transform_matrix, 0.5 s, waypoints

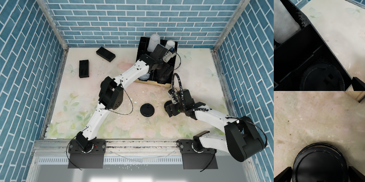R 239 -187 23, 43 25 -87, 50 -87 0, 89. L 461 -148 144, 44 -56 -71, -79 -61 0, 94. Camera -139 46 936, 47 -1 -88, 0 -100 1
right matrix: 0.752 0.500 0.428 0.239 0.434 -0.866 0.249 -0.187 0.496 -0.002 -0.869 0.023; gripper: 0.089
left matrix: 0.431 -0.790 0.436 0.461 -0.560 -0.613 -0.558 -0.148 0.708 -0.004 -0.706 0.144; gripper: 0.094

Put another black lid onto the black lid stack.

right matrix: 0.758 0.501 0.419 0.244 0.438 -0.866 0.243 -0.187 0.484 -0.001 -0.875 0.063; gripper: 0.087
left matrix: 0.422 -0.753 0.505 0.461 -0.495 -0.658 -0.567 -0.128 0.759 -0.011 -0.650 0.204
